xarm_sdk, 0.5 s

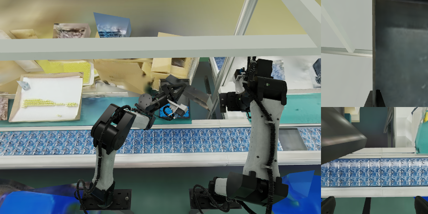R 273 -281 284, 44 -1 -90, -1 -100 1, 94. L 410 -108 239, 39 -86 33, 20 -27 -94, 2. Camera -134 -6 866, 57 0 -82, -1 -100 -1
right.set_servo_cartesian([272.8, -281.0, 283.9, 179.5, -26.0, -0.1])
right.set_gripper_position(850)
left.set_servo_cartesian([409.6, -107.9, 238.9, -70.8, 3.6, -154.1])
left.set_gripper_position(20)

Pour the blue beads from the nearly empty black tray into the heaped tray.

right.set_servo_cartesian([272.7, -281.0, 284.0, 179.5, -26.0, -0.1])
left.set_servo_cartesian([417.0, -106.2, 239.4, -70.3, 3.6, -152.1])
left.set_gripper_position(0)
